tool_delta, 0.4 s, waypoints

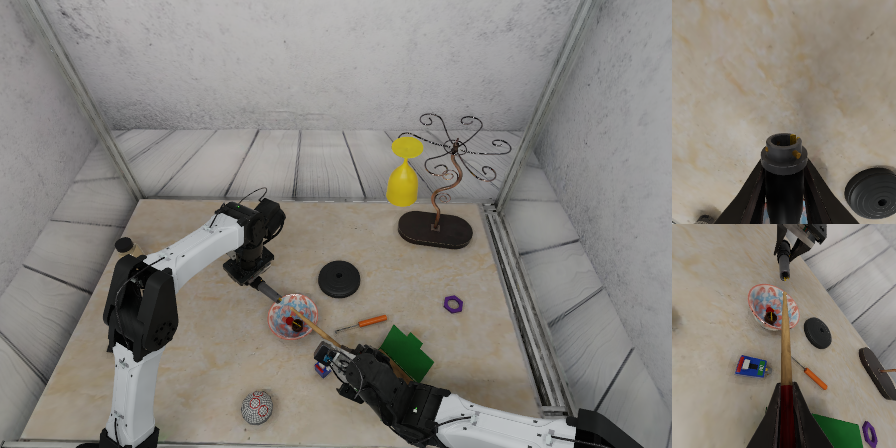R 13 783 329, -43 52 74, 56 -49 67, 12. L -221 801 532, -19 97 14, 65 2 76, 31. Camera 895, 0 75 66, 100 1 0

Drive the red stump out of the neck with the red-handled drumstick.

R500504501500500500488 L501500498499500500485
